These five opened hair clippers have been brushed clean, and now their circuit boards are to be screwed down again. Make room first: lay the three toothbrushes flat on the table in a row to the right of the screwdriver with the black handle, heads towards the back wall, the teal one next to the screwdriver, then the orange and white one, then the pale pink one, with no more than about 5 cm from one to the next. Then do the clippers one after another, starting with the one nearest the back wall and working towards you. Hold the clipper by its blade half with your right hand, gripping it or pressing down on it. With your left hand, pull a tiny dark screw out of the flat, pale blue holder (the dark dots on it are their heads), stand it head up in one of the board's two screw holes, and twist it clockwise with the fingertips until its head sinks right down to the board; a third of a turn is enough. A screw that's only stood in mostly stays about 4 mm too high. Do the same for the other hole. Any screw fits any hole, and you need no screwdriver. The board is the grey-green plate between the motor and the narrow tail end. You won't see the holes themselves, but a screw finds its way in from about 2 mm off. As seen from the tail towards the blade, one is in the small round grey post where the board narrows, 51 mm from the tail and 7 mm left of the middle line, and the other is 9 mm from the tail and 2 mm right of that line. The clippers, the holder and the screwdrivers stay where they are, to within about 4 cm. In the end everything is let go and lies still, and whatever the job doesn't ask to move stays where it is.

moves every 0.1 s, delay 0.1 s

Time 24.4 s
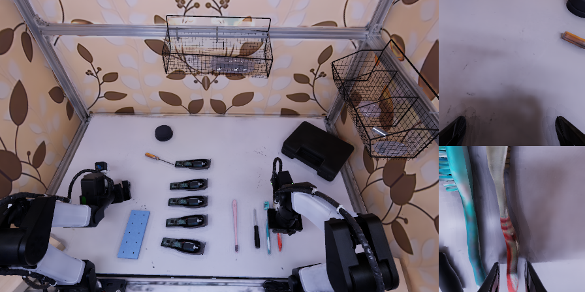C550 R554713336500600500600500496024 L407709373492564576598493517093

hold
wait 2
R500497500
R500494501
R500486501
R499478503
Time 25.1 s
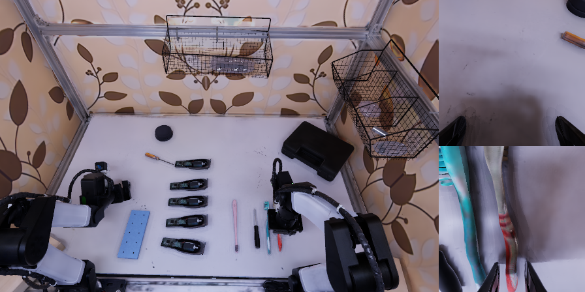C550 R554713334500600498600500496024 L407709373492564576598493517093

R498468504502481501500
R497461503502462501500
R489465503501444500500
R482470502500434500500
R470482503499428499500
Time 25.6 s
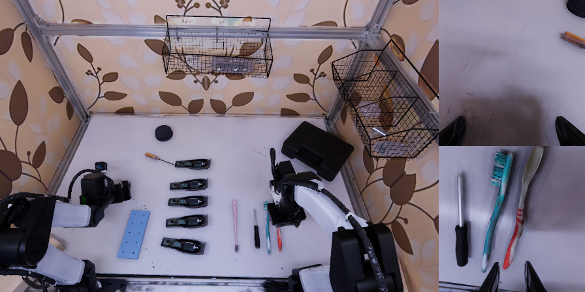C550 R552701337500600501596500529024 L407709373492564576598493517093

R464489506498426499500
R459495509498426499506
R458495512499426500506
R457494513501426501505
R457494513501426502500
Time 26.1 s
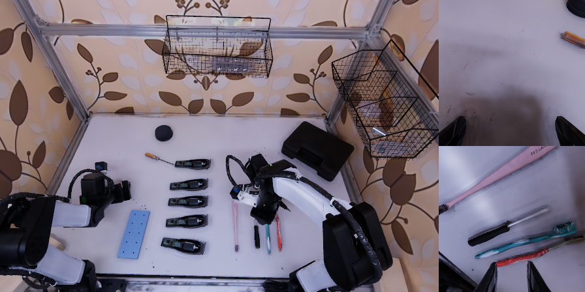C550 R537698340501600499536501593029 L407709373492564576598493517093

R458495513500426502500
R458497513500426501500
R465505510500427501500
R473512505500428501500
R484518503500436501500
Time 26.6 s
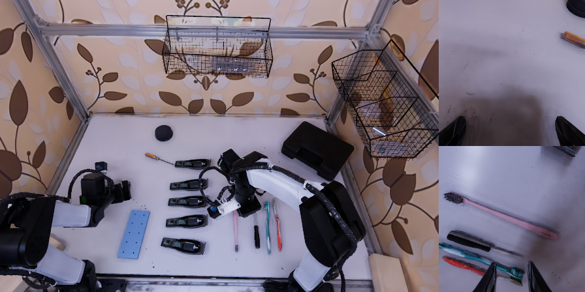C550 R522698344502600500451501587030 L407709373492564576598493517093

R489521503500443502500
R493518501500458502500
R496515498500470501500
R496509498500482501500
R496505498500489501500
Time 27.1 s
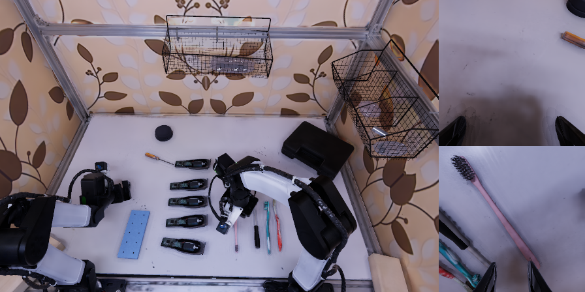C550 R519704345501600500413501549030 L407709373492564576598493517093

R497504497499493500500
R498504495498495500500
R498504495498496500500
R499503496
R499503496
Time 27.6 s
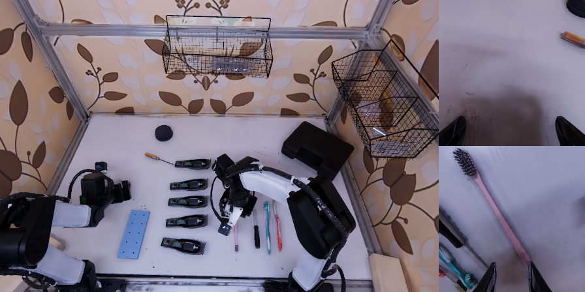C550 R519704345501600501409500542030 L407709373492564576598493517093

R500502497
R499501498
hold
hold
hold
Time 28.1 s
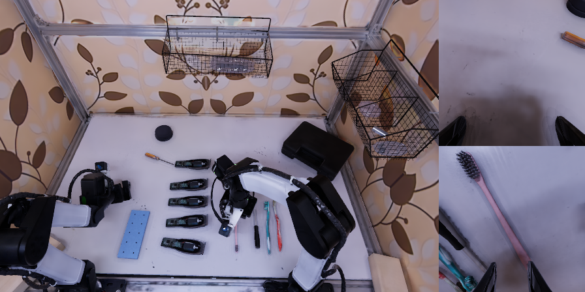C550 R519705345501600500409501541030 L407709373492564576598493517093

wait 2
R499501499
R499503498
R497510495500499500500
R496516492500498500500
R496520494
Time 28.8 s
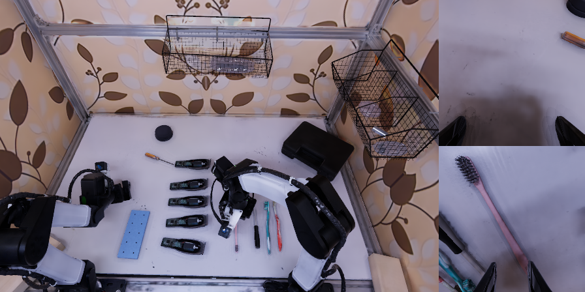C550 R518707344501600499408501540030 L407709373492564576598493517093

R497520498
R497514502
R497509503
R497505504
R498503502
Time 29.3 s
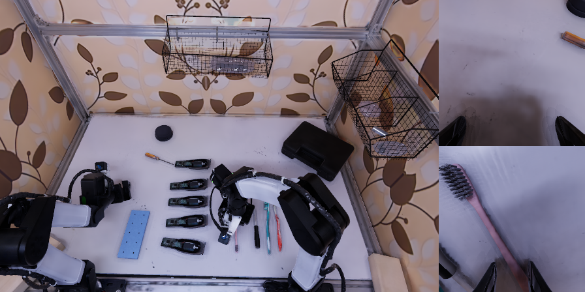C550 R517713342501600499408501538030 L407709373492564576598493517093

R500503501
hold
hold
hold
hold
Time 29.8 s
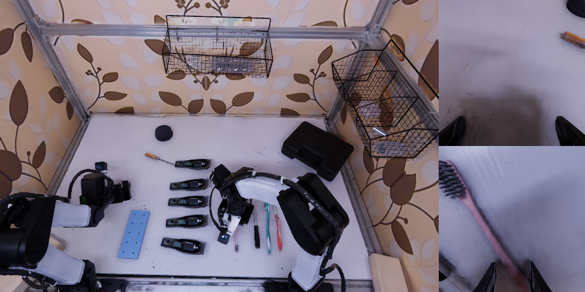C550 R517713342500600500407500538030 L407709373492564576598493517093

R501501500500501499495
R501500500500500500495
R500500500500500500490
R500499500500500500490
R500499500500500500490
R500499500500500500491
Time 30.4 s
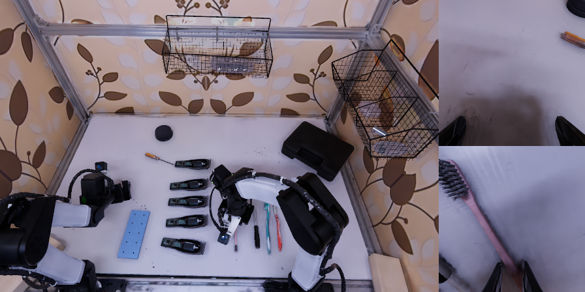C550 R517714342500600499408501538018 L407709373492564576598493517093

R500499500500500500492
R500499500500500500494
R500499500500500500495
R500499500500500500495
R500499500500500500495
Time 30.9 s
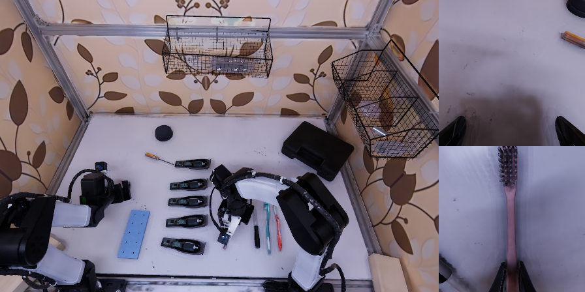C550 R517714342500600499408501538009 L407709373492564576598493517093

R500499500500500500505
hold
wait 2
R500497500 L500499500499499499500
R500494500 L500497500
R500486500 L500494500497497496500
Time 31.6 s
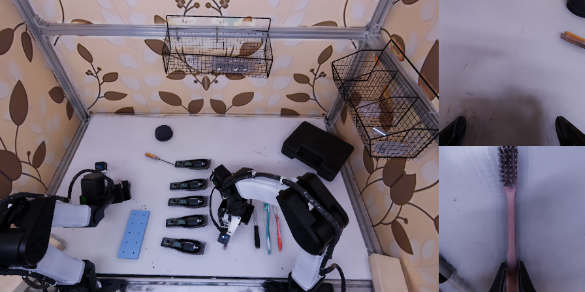C550 R517714342501600499408501538010 L407710373492565576598493517093

R499477501 L500489501497495494500
R500467503502516501500 L501484501495492490500
R501461503502531501500 L503484498492489487500
R509466500502547500500 L505487493487486484495
R518473498500557500500 L508490488484483482495
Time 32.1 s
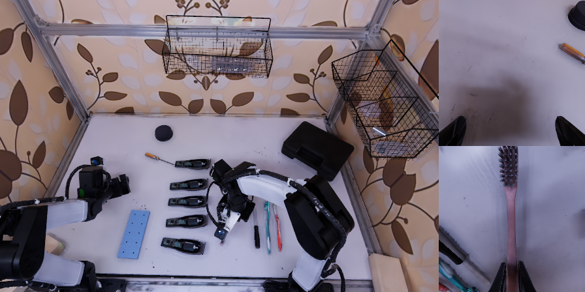C550 R517706342500600499415501552010 L406704374492568573596484525092

R529485495499563499500 L514496480480480480490
R537492495500566499500 L518501473478476478490
R541499492500567499500 L523506465475470477490
R541501492500567500500 L527508460472465477490
R540501495501567500500 L531510455470458478490
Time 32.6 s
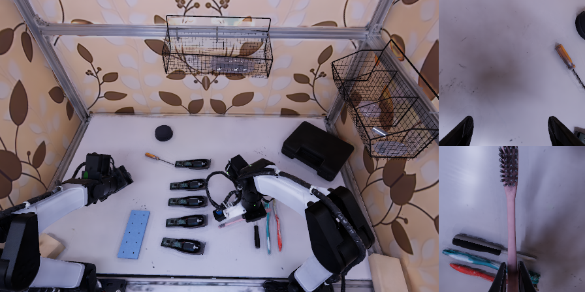C550 R528701341501600499475501597010 L415699371497582557580468550075

R538501497502566500500 L532511452467453479490
R537501497502566500500 L532515447464447482490
R537502497502565500500 L532514443462444485490
R538502498502565500500 L528512446465448490490
R538502498502565500500 L524509450468452493490
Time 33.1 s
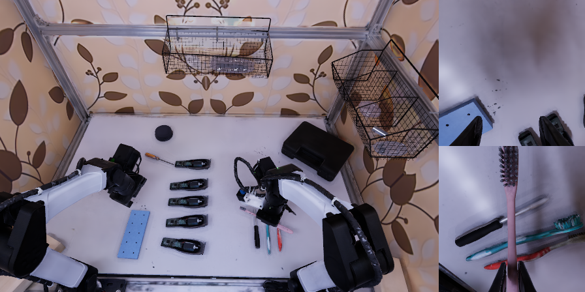C550 R545702339501600498555501584010 L432700360501597526535476591056

R538502498502565499500 L513506459475463497490
R537502498502565499500 L506504467480473500490
R532512498502557499500 L500503475486484501490
R527522498502548499500 L498502481489491502490
R516526501503531499500 L497502484491495502490
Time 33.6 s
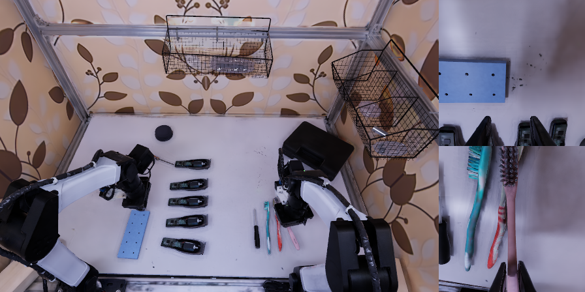C550 R560705337500600496598501520010 L438702352502600506499494600037

R508523507505517499500 L497502486492497502490
R503516512506508499500 L497501487493498502490
R502511513506504499500 L497501488493499502490
R502507512505502499500 L497501489494499502490
R503505510504502499500 L497501492496500502494
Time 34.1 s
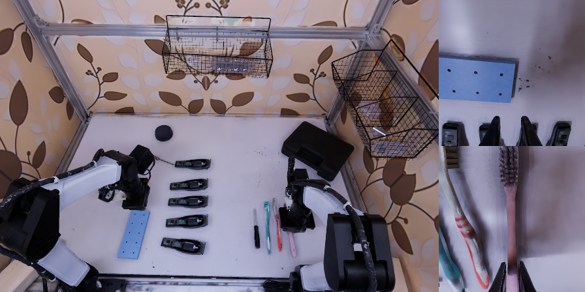C550 R563712336500600496600500499010 L438702350502600502495498600018

R503504507503501499500 L498501494
R502503506503501499500 L499500497
R502503505503500499500
R502503505
R503502505
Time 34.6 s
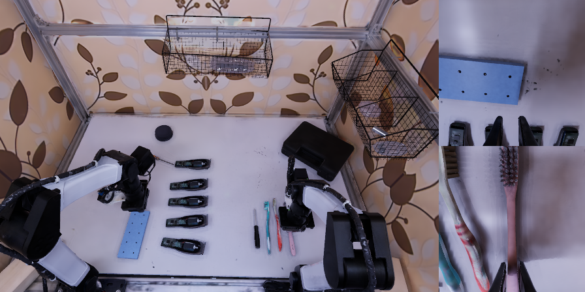C550 R563713337500600498600500499010 L438702348500600499495501600014

R502501504
R502501503
R501501502
hold
hold
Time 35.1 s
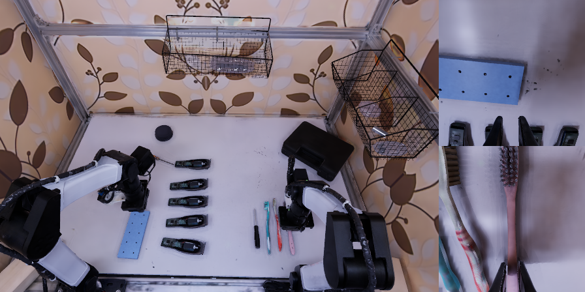C550 R563713338500600500600500499010 L438702348500600499495501600014

hold
hold
R501500499499500500514
R501500499500500500513
R501500499500500500509
